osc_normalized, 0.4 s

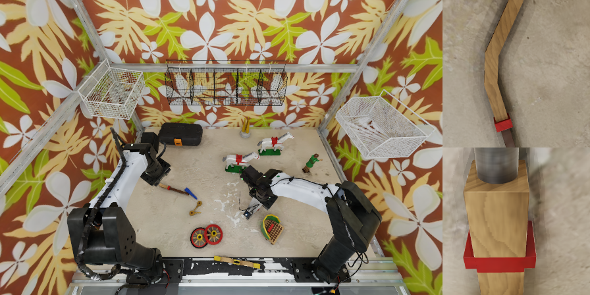R 268 -126 31, 20 -17 -97, 69 72 2, 50. L 318 318 137, 18 2 -98, 81 -57 14, 39. Camera -50 65 799, 63 0 -78, 0 -100 0

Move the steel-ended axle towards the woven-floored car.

[-0.017, -0.019, -0.043, -0.027, 0.014, -0.009, -0.06, 0.161, -0.017, -0.105, -0.023, 0.119, 0.223, 0.07]
